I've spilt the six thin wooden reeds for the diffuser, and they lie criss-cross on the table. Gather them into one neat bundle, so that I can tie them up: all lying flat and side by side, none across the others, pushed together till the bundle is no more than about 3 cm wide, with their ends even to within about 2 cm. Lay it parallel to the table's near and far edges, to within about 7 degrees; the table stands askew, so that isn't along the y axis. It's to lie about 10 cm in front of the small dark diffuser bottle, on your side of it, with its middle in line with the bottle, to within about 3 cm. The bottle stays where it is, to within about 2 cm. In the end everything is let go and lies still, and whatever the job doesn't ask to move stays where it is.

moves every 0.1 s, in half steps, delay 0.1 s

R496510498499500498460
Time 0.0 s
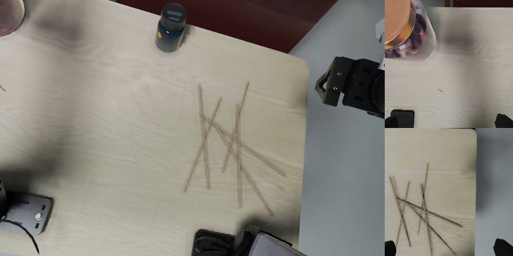C567 R586603307508590543598500481092 L440602337507589546599501483092

R491520497496498498460
R473548489492496495460
R457562482491492494470
R439584473488490493479
R433594470487490494493
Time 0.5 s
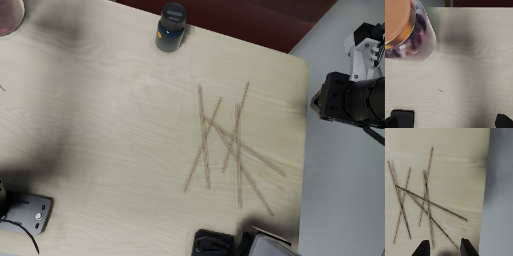C567 R581615304505594534599499487027 L440602337507589546599501483092

R429604472485490495500
R429608475485492495500
R428608478486494497500
R426608479488494500500
R426608479489494502500
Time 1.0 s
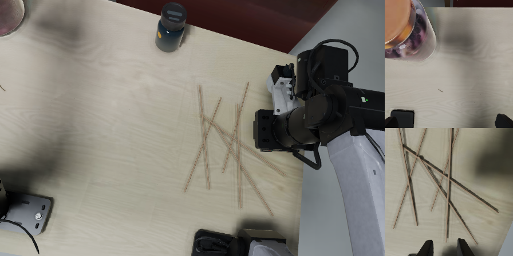C567 R563640295502599516600498501024 L440602337507589546599501483092

R425610480488494503500
R430604481487496502500
R436600482485496503500
R454574485487500502500
R468548487489502502500
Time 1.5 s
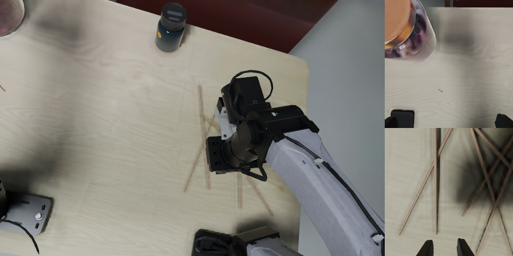C567 R549663288501600502599499511024 L440602337507589546599501483092

R481522496497504502500
R488510496
R493504493
R496502491
R495502489
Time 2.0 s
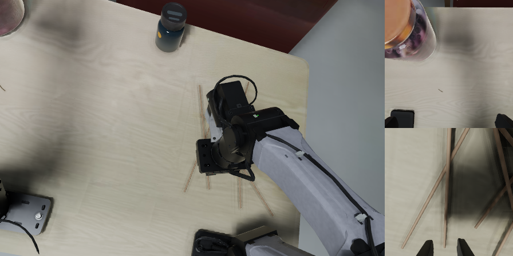C567 R547667289501600502599499511024 L440602337507589546599501483092

R496502491
R498502489
R499502491
R502502492
R501500494
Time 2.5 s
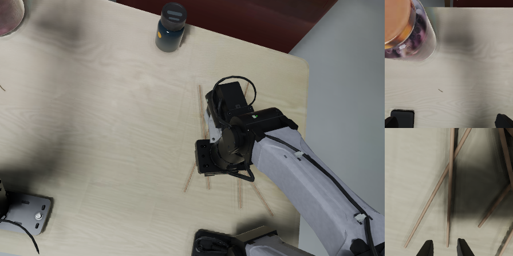C567 R546667288500600501599500510024 L440602337507589546599501483092

R501500494
R502500496
R504500495
R502500496
hold
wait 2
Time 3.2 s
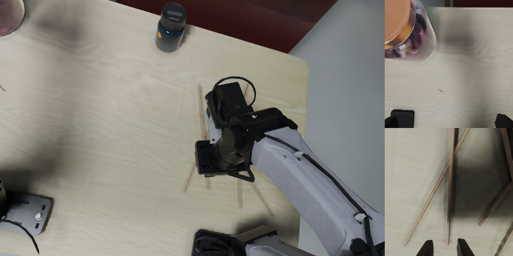C567 R546667287500600500599500510024 L440602337507589546599501483092

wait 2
R501504502506502501500
R502510503508504502500
R504524502511506502500
R500532512517506503500
R499534520518506505500
R496532527518504505500
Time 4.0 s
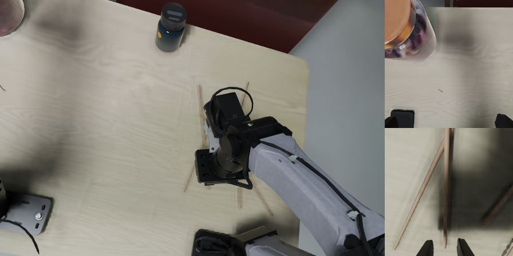C567 R547673283501600496600499509024 L440602337507589546599501483092

R495524529517504503500
R496520524512502504500
R497514521511502502500
R498508518509502503500
R498508518508502502500
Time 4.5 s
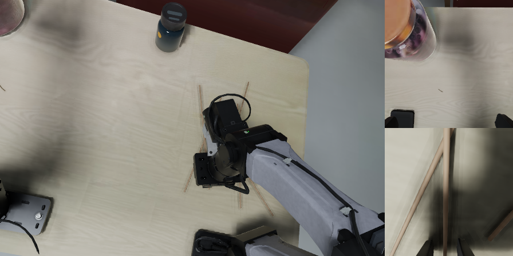C567 R547676283501600499600500509024 L440602337507589546599501483092

R498508518508502502500
R498508518508502502500
R498508518508502502500
R498508518508502502500
R498508518508502502500
R498508518508502502476
R498508518508502502476
R495508518508502505492
R494508516508502505500
R494508516508502505500
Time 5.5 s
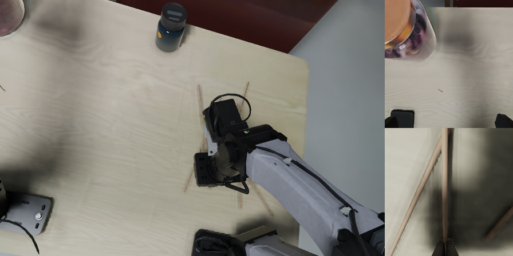C567 R548676283502600499600498509002 L440602337507589546599501483092

R494508516508502505500
R494490516508502505498
R494474516508502505498
R493452529508494505498
R489432545508484505498
R485420584508456502498
R485424605504432499498
R484446630499404496498
R483460642497384495498
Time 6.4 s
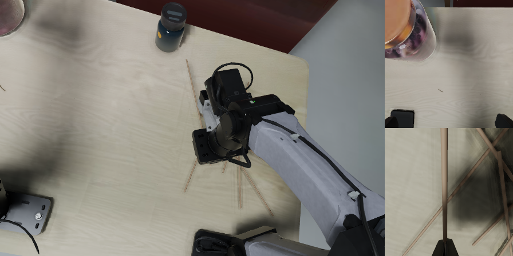C567 R545666298500600503596500527002 L440602337507589546599501483092

R481474653497372495498
R480480656498364497498
R482492641498370497498
R487500623498380497498
R492520586498404497498
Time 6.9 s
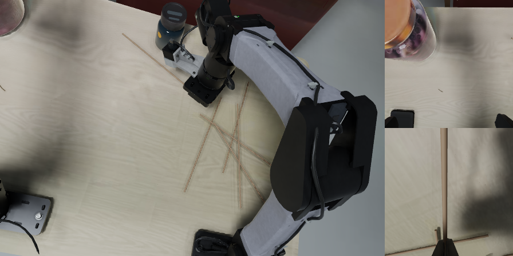C567 R539665331500600502555498584002 L440602337507589546599501483092

R495536563499428498498
R501544528497454499498
R501544521501472502498
R502532518504484502498
R502528511504490502498
